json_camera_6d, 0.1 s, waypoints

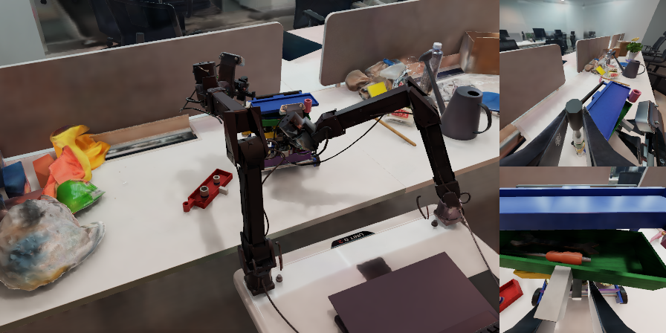R 116 -102 1430, -25 -17 95, 96 -15 23, 33. L -17 -249 1357, 55 -33 77, 83 32 -46, 20. Camera 930, 0 -80 -60
{"right": {"position": [0.116, -0.102, 1.430], "rotation": [-0.101, -0.974, -0.205, 0.962, -0.148, 0.229], "gripper": 0.033}, "left": {"position": [-0.017, -0.249, 1.357], "rotation": [0.092, -0.889, -0.448, 0.830, 0.317, -0.458], "gripper": 0.020}}

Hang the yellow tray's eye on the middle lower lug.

{"right": {"position": [0.117, -0.102, 1.431], "rotation": [-0.114, -0.972, -0.206, 0.963, -0.159, 0.218], "gripper": 0.034}, "left": {"position": [-0.016, -0.250, 1.357], "rotation": [0.097, -0.886, -0.453, 0.831, 0.323, -0.454], "gripper": 0.005}}
